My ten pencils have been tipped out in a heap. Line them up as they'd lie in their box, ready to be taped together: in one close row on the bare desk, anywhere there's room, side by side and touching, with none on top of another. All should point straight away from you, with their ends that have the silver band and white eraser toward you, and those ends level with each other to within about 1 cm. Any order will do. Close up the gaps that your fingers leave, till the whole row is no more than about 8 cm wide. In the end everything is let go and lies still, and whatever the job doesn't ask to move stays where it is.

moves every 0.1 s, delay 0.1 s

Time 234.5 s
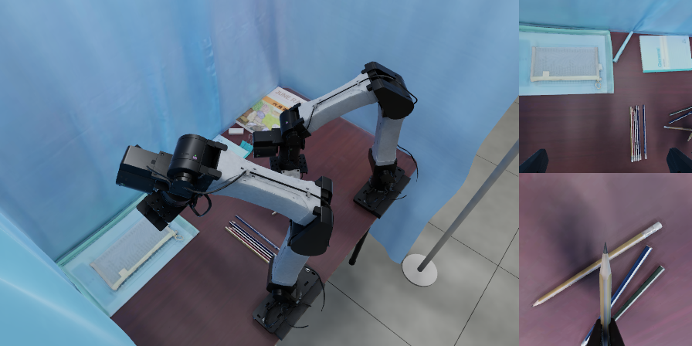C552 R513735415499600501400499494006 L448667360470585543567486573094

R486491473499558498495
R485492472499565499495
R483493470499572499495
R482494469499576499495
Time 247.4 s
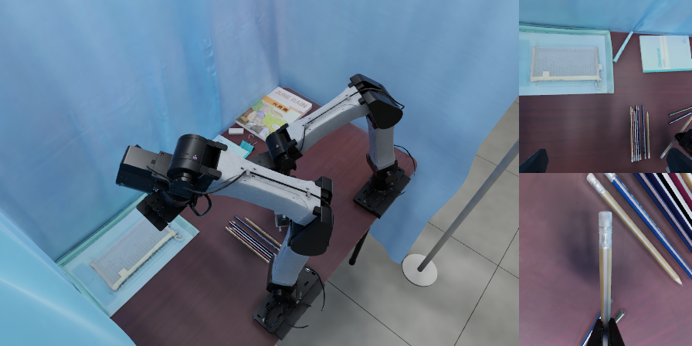C552 R505734394499600500401499484006 L448667360470585543567486573094

R486511475500442499495
R489516481500454500495
R491520485500465500495
R494521491499478501495
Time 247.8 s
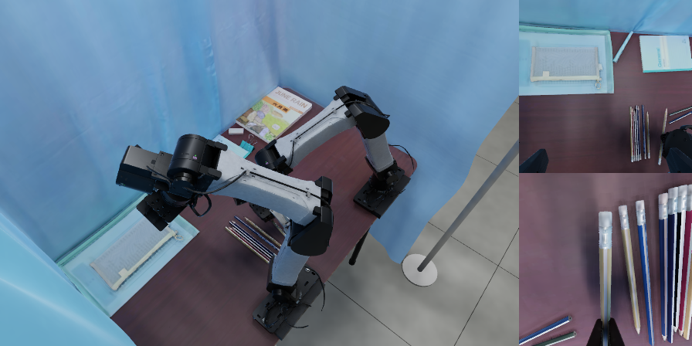C552 R501739387501600501423501437006 L448667360470585543567486573094

R495521494499487501495
R497518497499493501495
R500516497499496500495
R501514498
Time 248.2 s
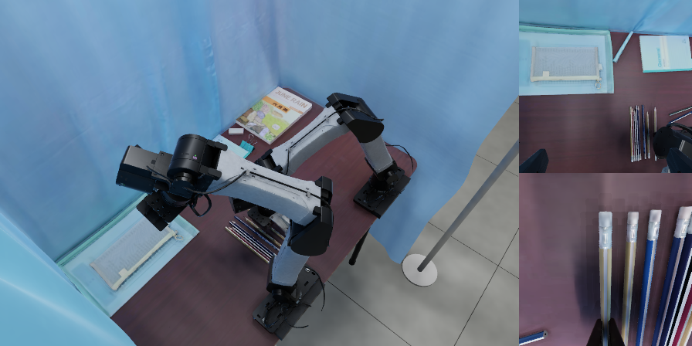C552 R499745385500600500432500427006 L448667360470585543567486573094

R502512498
R502506498
R503502499
R503500499
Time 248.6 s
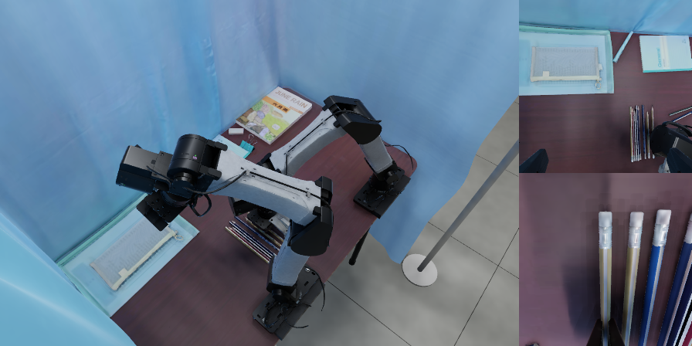C552 R499748385499600500433500426006 L448667360470585543567486573094

R503500499
R503500499
R503500499
R503500499
R504500499
R504500499
R503500499
R503500499
R503500499
R503500499
R503500499
R503500499
R503500499
R503500499
R503500500
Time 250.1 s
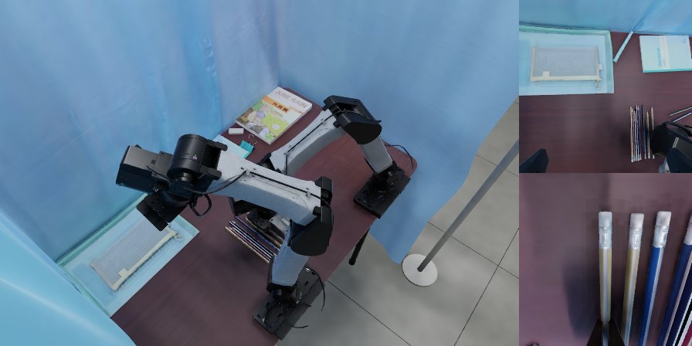C552 R499748385500600500433500426006 L448667360470585543567486573094

R502500500
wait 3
R501500500501500500514
R501500500501500500505
hold
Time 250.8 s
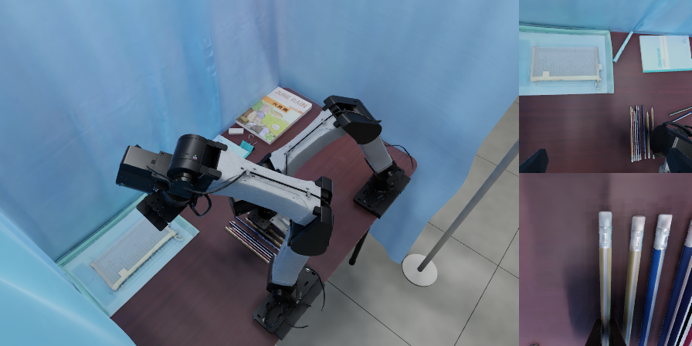C552 R499748385500600500433500426011 L448667360470585543567486573094

hold
hold
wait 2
R500490501
R500480501
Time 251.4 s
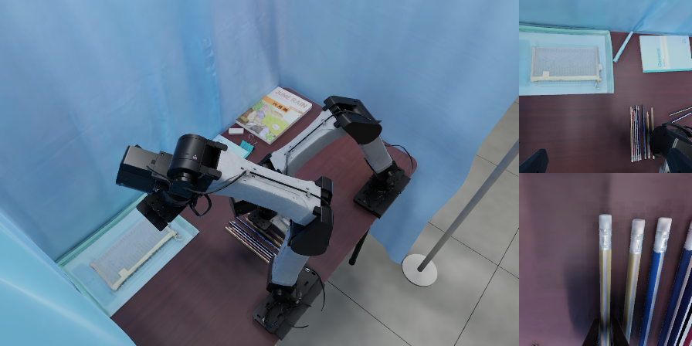C552 R500748385501600500433501425011 L448667360470585543567486573094

R499467501
R496455499
R498450506499507503500
R502449513499514503500
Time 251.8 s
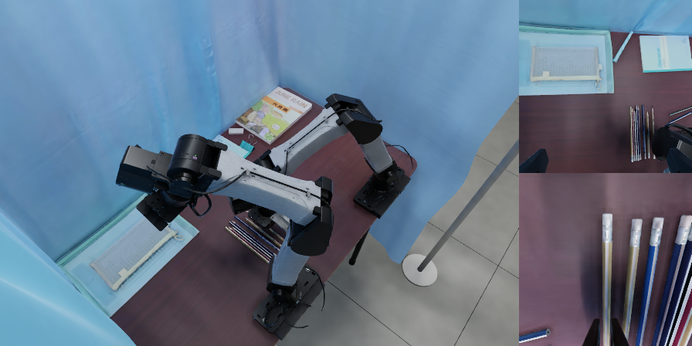C552 R500742385503600501433503425011 L448667360470585543567486573094

R509457529499530502510
R511465541500544502510
R514476552500557502506
R518485556500564501500
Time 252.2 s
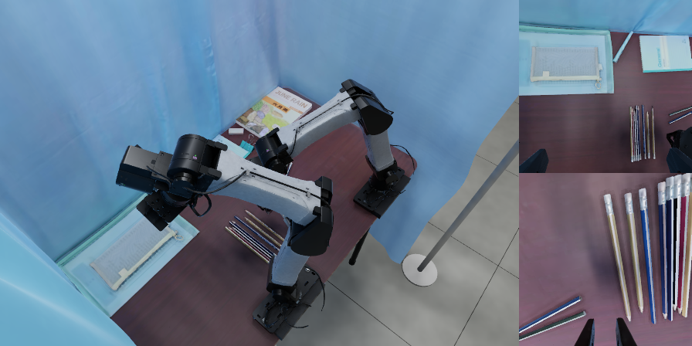C552 R502731393501600500415501447020 L448667360470585543567486573094

R517496553500564501500
R513501550500563502500
R507509537500551503500
R500514527500540505500
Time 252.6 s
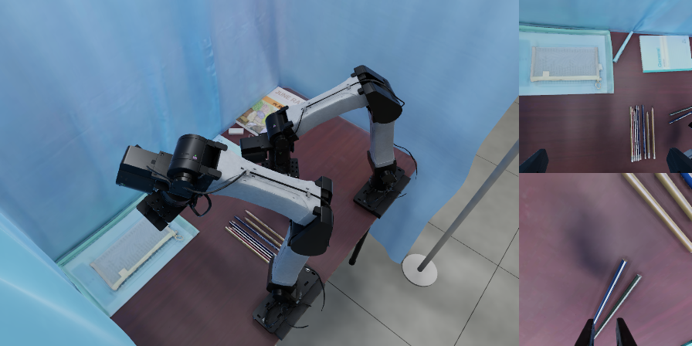C552 R510732411506600501400505506020 L448667360470585543567486573094

R493508514500525507500
R489501506500514508500
R486494502500508508500
R488493502500505507500
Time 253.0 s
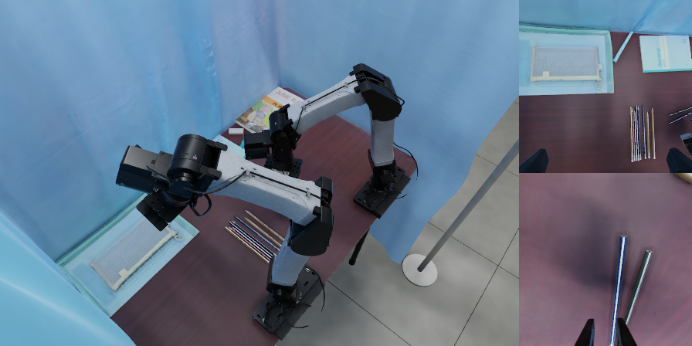C552 R512736416506600500405506531020 L448667360470585543567486573094

R490493502500503507500
R491493502500502506500
R491493502500502506500
R491493502500502506500
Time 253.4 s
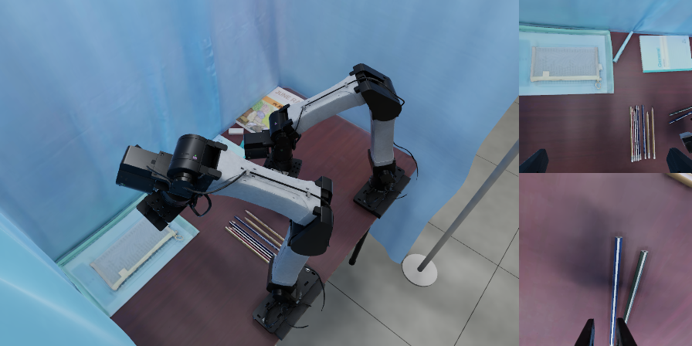C552 R511736416505600500406505533020 L448667360470585543567486573094

R491493502500502506500
R491493502500502506500
R491493502500502506500
R491493502500502506500
R491493502500501506500
R491493502500501506500
R493494502500501506500
R494494502500501505500
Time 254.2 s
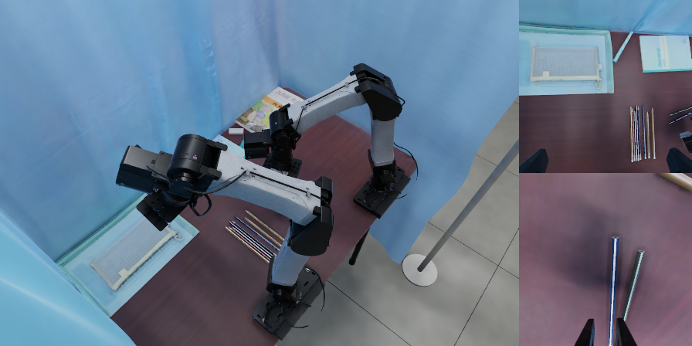C552 R510736416504600500406504533020 L448667360470585543567486573094

R494495502500501504500
R495495502500501504500
R495495502500501504500
R495495502500501504500
R495495502500501504500
R495495502500501504500
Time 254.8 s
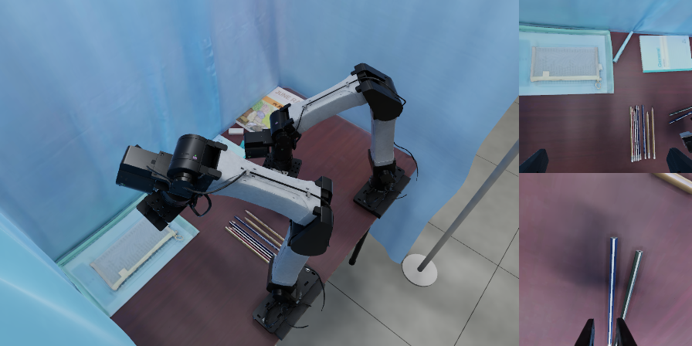C552 R510735416503600500406503533020 L448667360470585543567486573094

R495496501500501503500
R497498501
hold
hold
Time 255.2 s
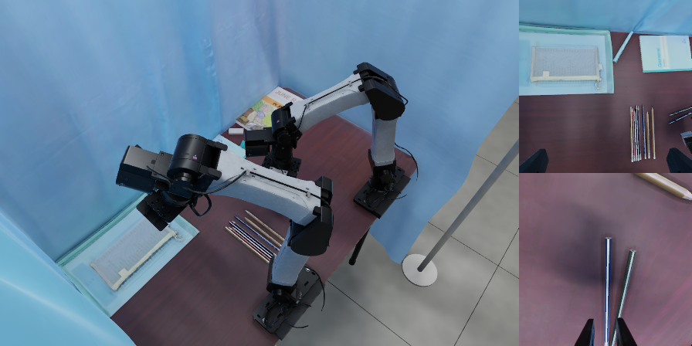C552 R509734416500600500406500533020 L448667360470585543567486573094

R498510500
R498520499
R498529499
R498534499
R496532499
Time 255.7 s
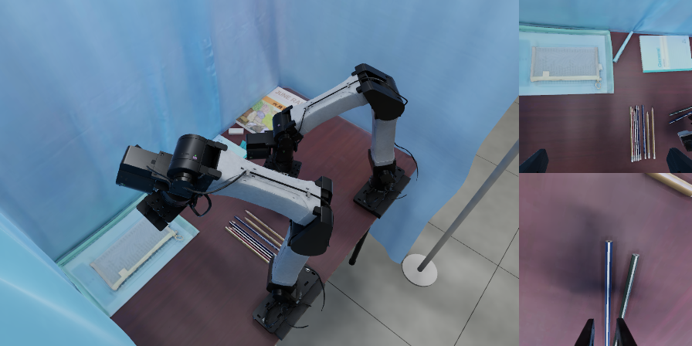C552 R510739416500600500406500534020 L448667360470585543567486573094

R496529500
R496522500
R497518500
R498516500
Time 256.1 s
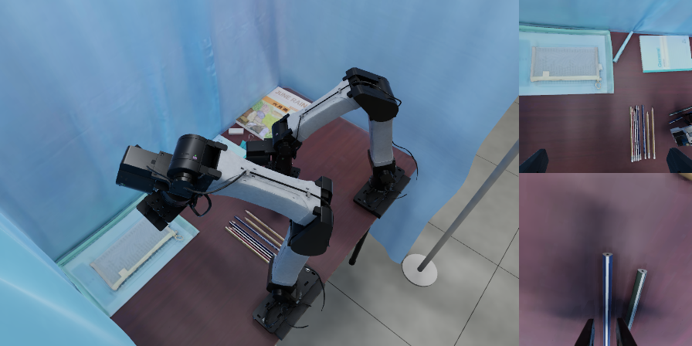C552 R509745416499600500406499534020 L448667360470585543567486573094

R499515500
R501511500
R502508500
R502507500
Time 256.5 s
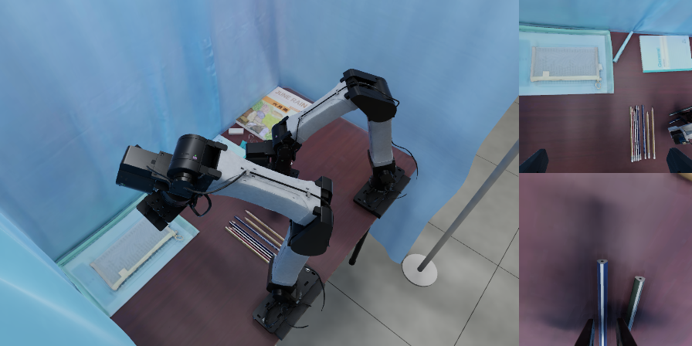C552 R508747416498600500406498534020 L448667360470585543567486573094

R502507500
R502507500
R502507500
R502507500
R502506500
R501503500
hold
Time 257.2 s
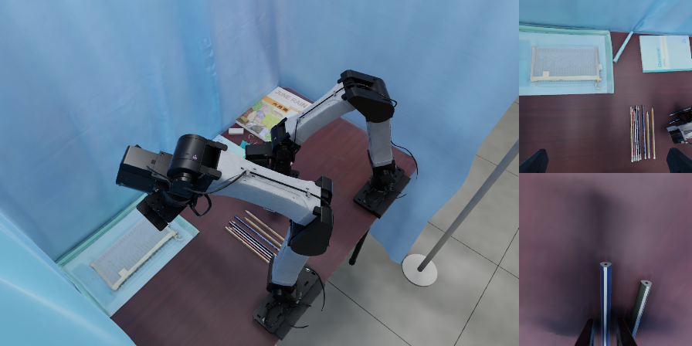C552 R509748416500600500406500534020 L448667360470585543567486573094

hold
hold
R500500500500500500480
R500500500500500500480
R500500500500500500493
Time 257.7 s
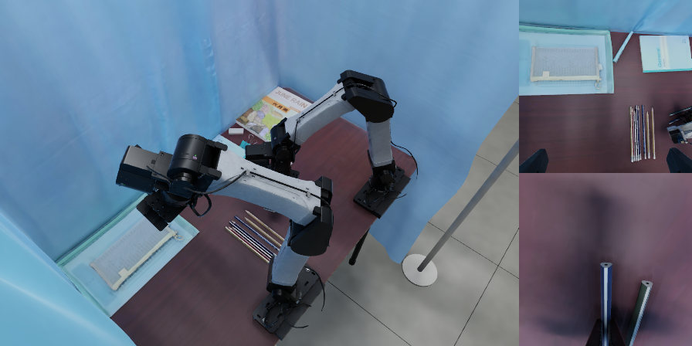C552 R509749416500600500406500534007 L448667360470585543567486573094

R500500500500500500495
R500500500500500500495
R500500500500500500495
R500490500
R500481500
R500467500
R499456500
R499457498500505501495
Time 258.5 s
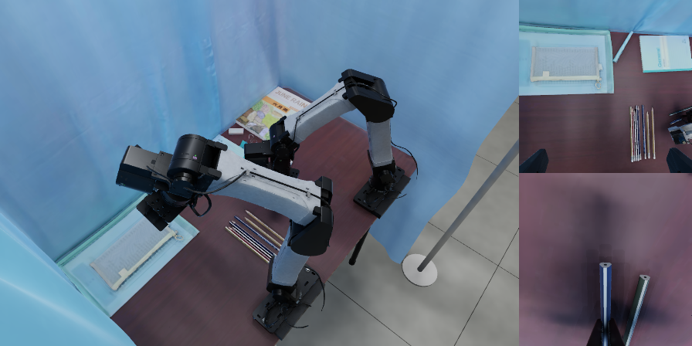C552 R508745416501600500406501534006 L448667360470585543567486573094

R500463496500510501495
R500474493499521499495
R499479489499531498495
R494481483499543499495
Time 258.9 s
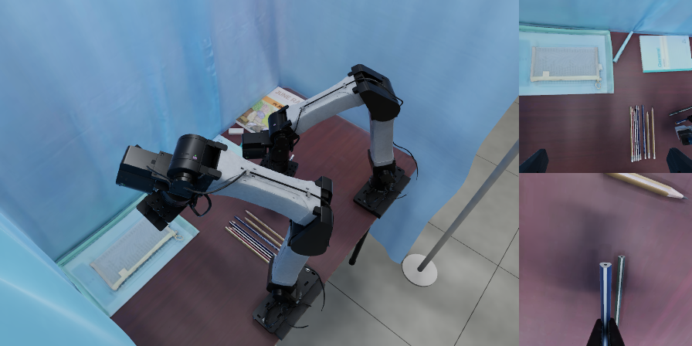C552 R507736415500600500411500545006 L448667360470585543567486573094

R490484480499553499495
R489491478499562498495
R489496478499568498495
R488500477499572498495
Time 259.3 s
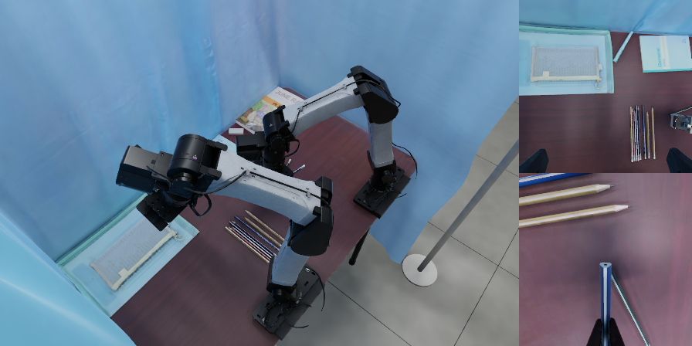C552 R503732409499600500443499582006 L448667360470585543567486573094

R486501476499574498495
R485503477499572499495
R485505478499570500495
R488509481499563500495
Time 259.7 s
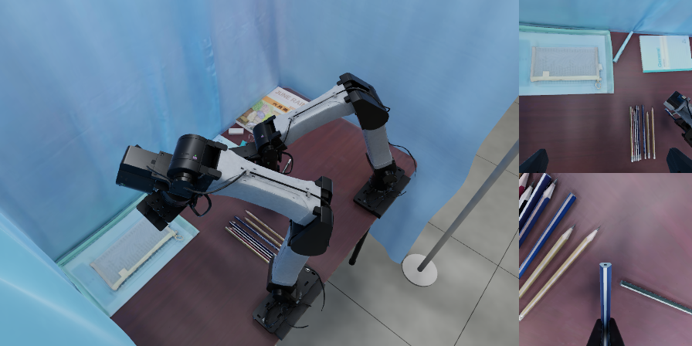C552 R498734402500600501507499600006 L448667360470585543567486573094

R487512482499556501495
R487516486499544501495
R487518488499533502495
R489519491499521503495
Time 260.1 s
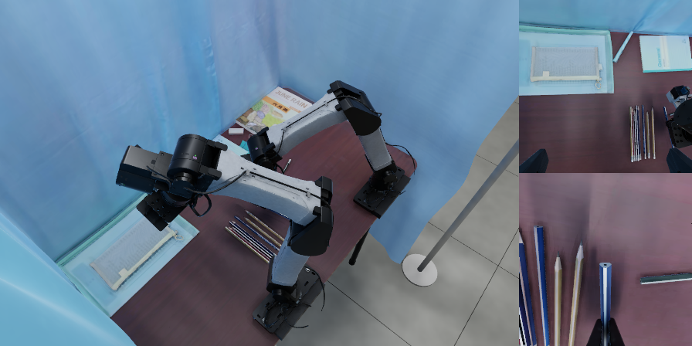C552 R497739398503600500555498583006 L448667360470585543567486573094

R490519493499512504495
R494518495499506503495
R497518496499502502495
R497515496
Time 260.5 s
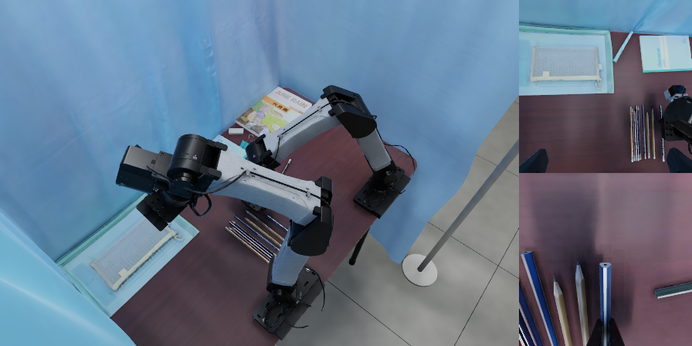C552 R495745397501600499566500575006 L448667360470585543567486573094

R497513496
R497507496
R498502497
R499500497
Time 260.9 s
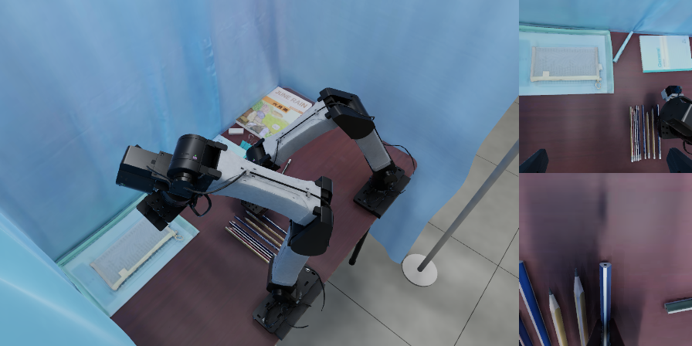C552 R494748397500600499567501575006 L448667360470585543567486573094

R500500497
R500500497
R500500497
R500500497
R500500497
R500500498
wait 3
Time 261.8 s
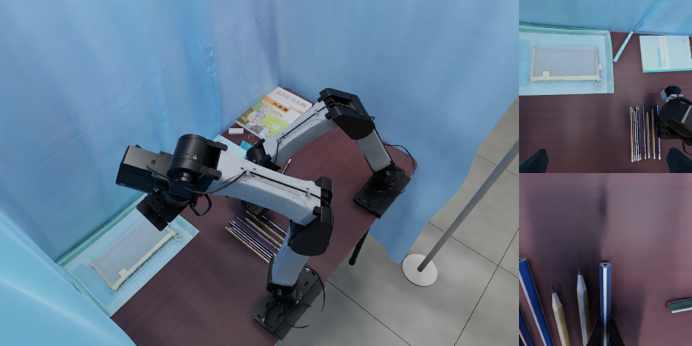C552 R494748396500600499566501575006 L448667360470585543567486573094

hold
R500500500500500500514
R500500500500500500505
hold
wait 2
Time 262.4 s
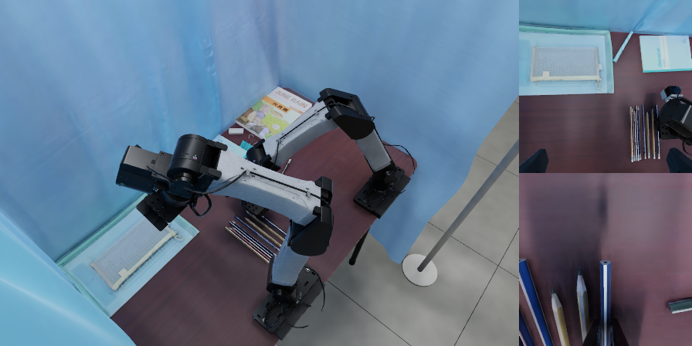C552 R494748396500600499566501575011 L448667360470585543567486573094

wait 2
R500490500
R500480500
R500466500
R498454499
R500451503500494502500
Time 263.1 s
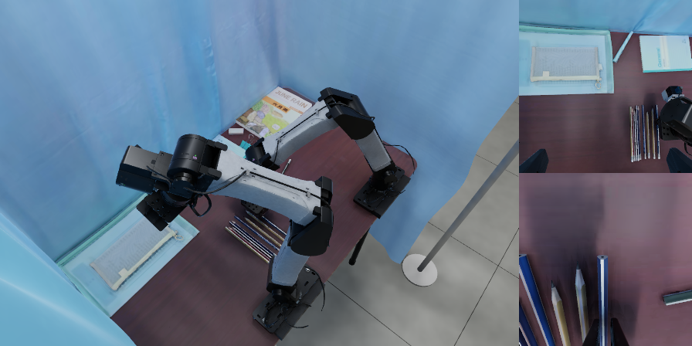C552 R494745396502600499566500575011 L448667360470585543567486573094

R504454507500489501500
R511463517501474500521
R514469525501462500521
R517474534501448501512
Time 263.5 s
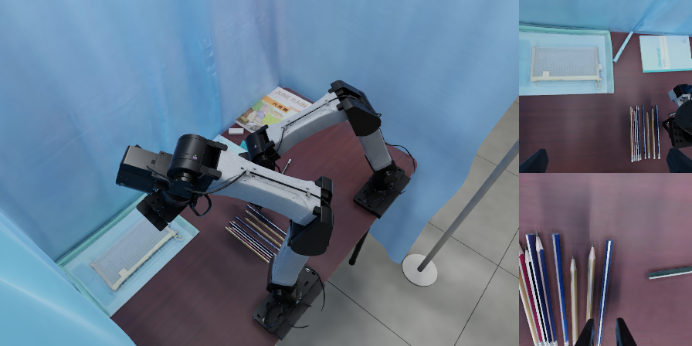C552 R495735397500600499556501583025 L448667360470585543567486573094

R520478539501437501500
R523484541501428500500
R522488542501422501500
R521493541501420501500
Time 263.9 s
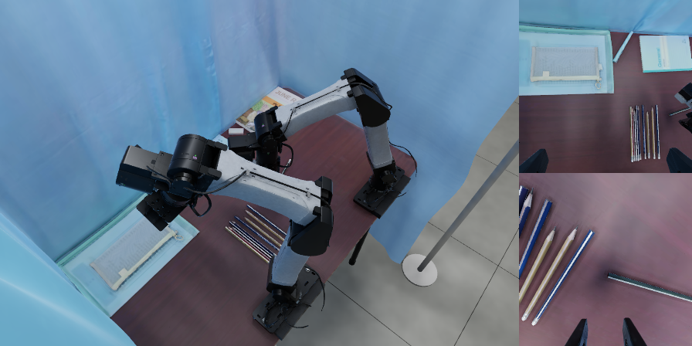C552 R500730409501600499503501600031 L448667360470585543567486573094

R520496540501420502500
R515500535500425503500
R511503531500431503500
R506507523500445504500
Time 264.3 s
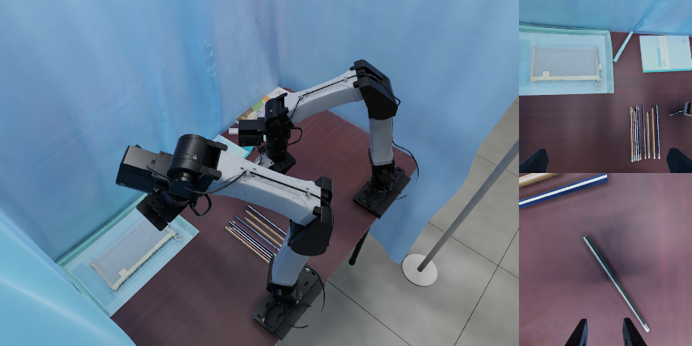C552 R507731422503600499438502578031 L448667360470585543567486573094

R503510517500457504500
R500505510500472504500
R496499506500483504500
R495494504500491504500
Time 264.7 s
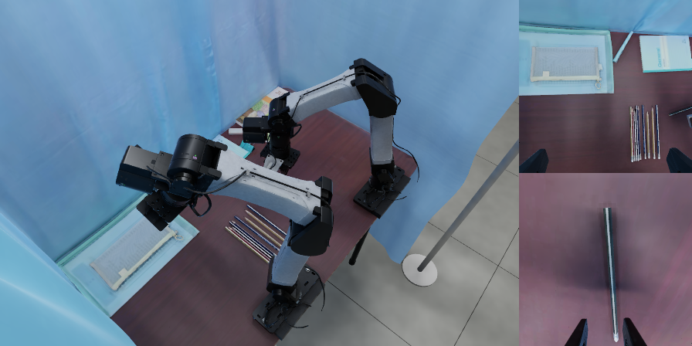C552 R509736426503600499413503549031 L448667360470585543567486573094

R497494504500495503500
R499494503500497502500
R499494504
R499494503
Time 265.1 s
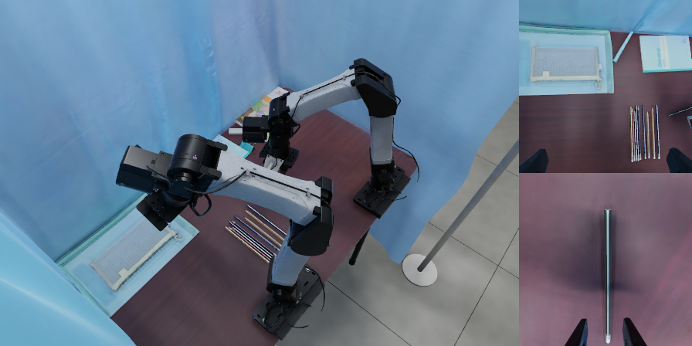C552 R508736427502600500410502544031 L448667360470585543567486573094

R500494503
R500494503
R500494503
R499494503
R500494503
R500494503
R499494502
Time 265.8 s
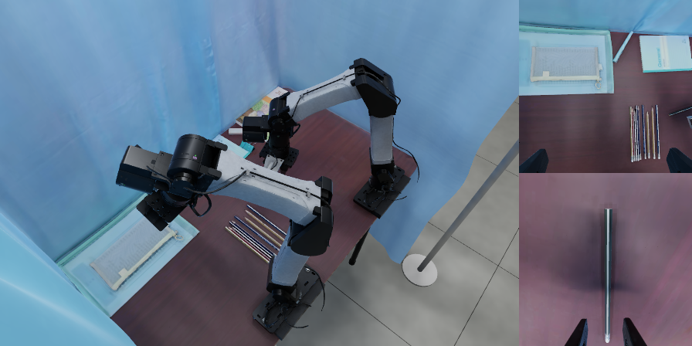C552 R508736427502600500410502544031 L448667360470585543567486573094

R499494502
R499494502
R499494502
R499494502
R499494502
R500495501
R500497500
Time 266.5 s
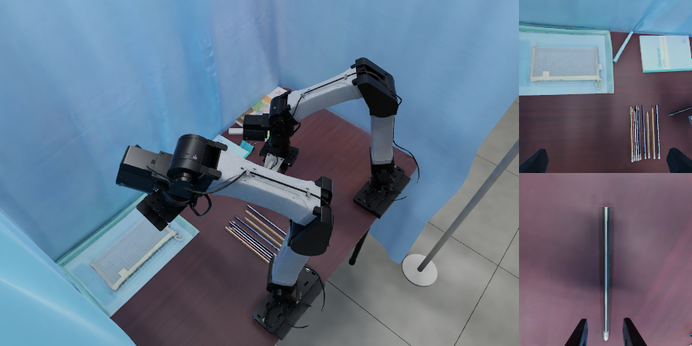C552 R508735427500600500410501543031 L448667360470585543567486573094

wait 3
R500509499
R499519498
R499528498
R500536498
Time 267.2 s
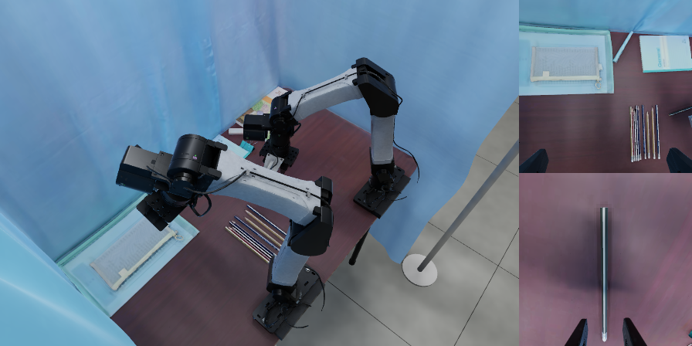C552 R508736427499600500410500543031 L448667360470585543567486573094

R499535499
R499532500
R498525500
R498522499
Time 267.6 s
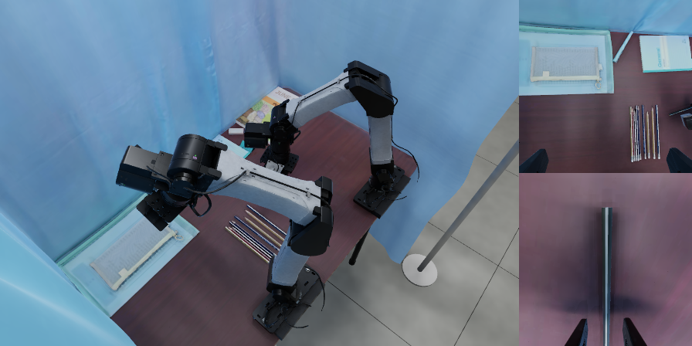C552 R508743427500600500410500543031 L448667360470585543567486573094

R500520499
R501519499
R503514499
R503511499
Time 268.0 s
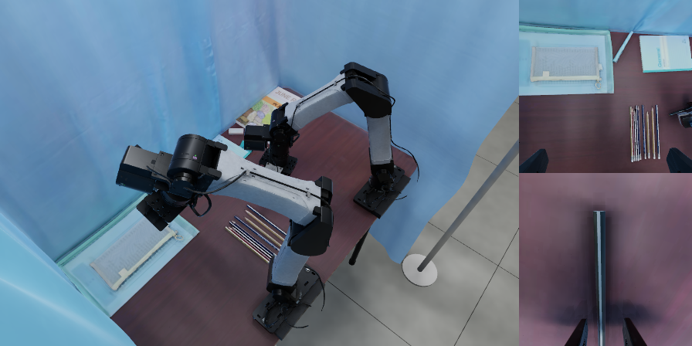C552 R507746428498600500410498543031 L448667360470585543567486573094

R504510498
R504510498
R504510498
R504510499
R504510499
R504509499
R504508499
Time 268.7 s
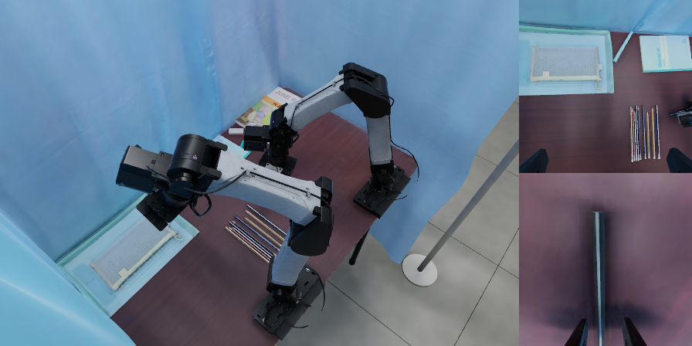C552 R507747428498600500410499543031 L448667360470585543567486573094

R504508499
R504507499
R502506499
R502505499
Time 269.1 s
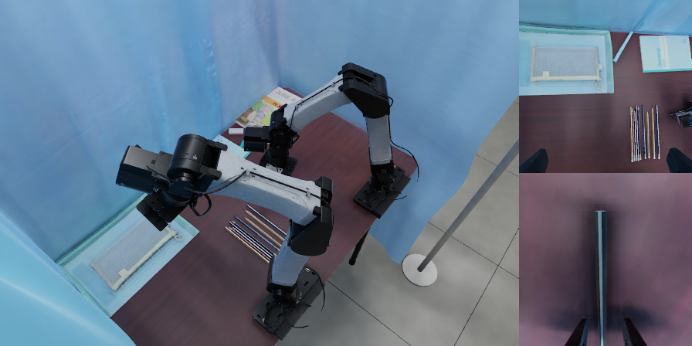C552 R508747427499600500410499543031 L448667360470585543567486573094

R502505499
R502505500
R502505499
R502505499
R502505499
R502505500
R502505500
R502504499
R502503499
R502503499
R502503500
R502503499
R502503499
R502503499
R502504500
R501506500
R501504500
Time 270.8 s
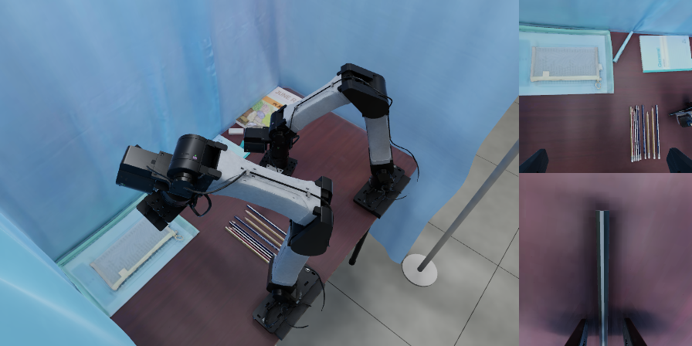C552 R508748427500600500410500543031 L448667360470585543567486573094

R501502499
hold
hold
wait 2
R501501500500500500468
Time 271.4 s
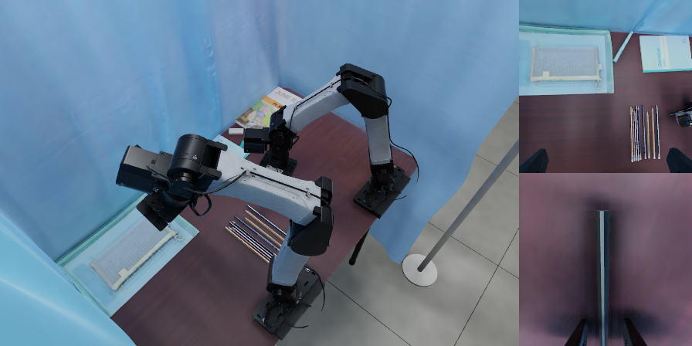C552 R508749427500600500410500543031 L448667360470585543567486573094

R501501500500500500468
R499501500500500501487
R501501500500500500495
R501501500500500500495
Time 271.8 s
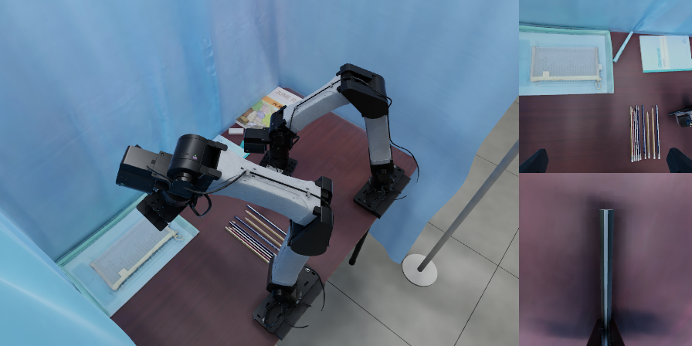C552 R508749427500600500410500543006 L448667360470585543567486573094

R501501500500500500495
R501491500
R501481500
R501468500
R500455500
R496453497501506502495
R497459493500512502495
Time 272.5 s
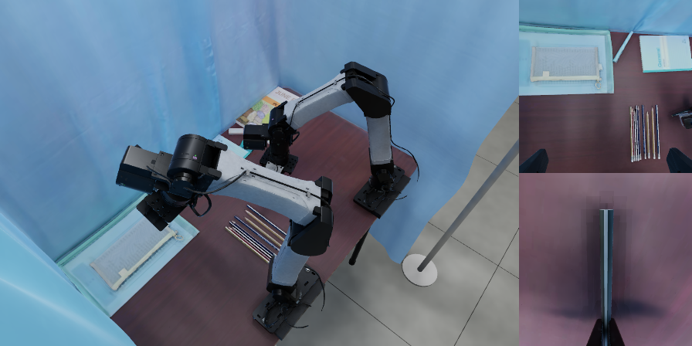C552 R508743427501600500410501544006 L448667360470585543567486573094

R500471483500526500495
R500477475500538499495
R497479467500552500495
R493480464500563501495
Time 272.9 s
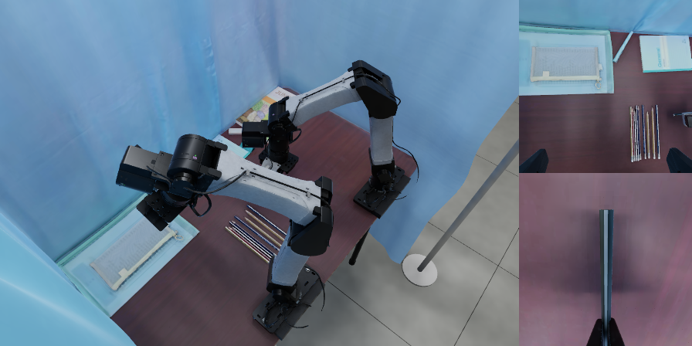C552 R508736422501600500423501563006 L448667360470585543567486573094

R491485461500573501495
R490489460500579501495
R490496459500580501495
R491502460499580500495
